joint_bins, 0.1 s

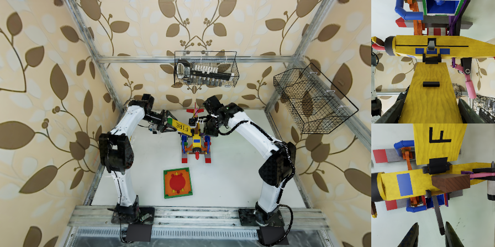R joints 34 108 107 -66 -2 -51, 365 -54 220, 31 26 -91, 95 -13 29, 30. L joints -7 113 103 -67 58 -108, 395 113 233, 2 -85 -52, 100 4 -2, 62. Camera -124 31 871, 64 3 -77, 2 -100 -2

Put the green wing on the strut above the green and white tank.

128 128 128 128 128 128 81 129 128 126 130 128 129 159
